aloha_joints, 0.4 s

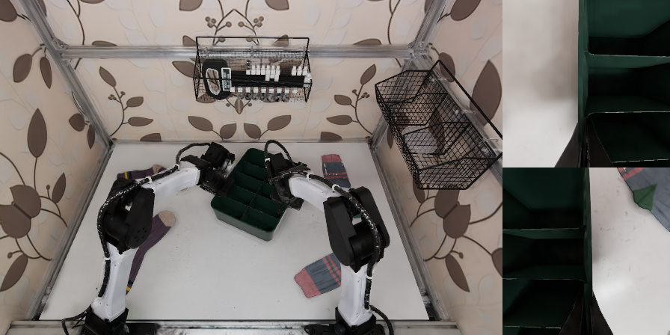R joints 24 111 78 -40 18 50, 407 -181 68, 38 -16 -91, -47 -88 -4, 5. L joints -30 127 100 -38 1 -4, 456 47 58, 34 -22 -92, -44 -90 5, 5. Camera -139 -60 892, 64 1 -77, 1 -100 -1
[-0.515, 2.224, 1.738, -0.669, 0.026, -0.072, 0.05, 0.417, 1.943, 1.361, -0.691, 0.310, 0.867, 0.05]

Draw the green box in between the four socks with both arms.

[-0.544, 1.964, 1.361, -0.561, -0.014, -0.052, 0.00, 0.586, 1.797, 1.176, -0.744, 0.376, 1.049, 0.00]
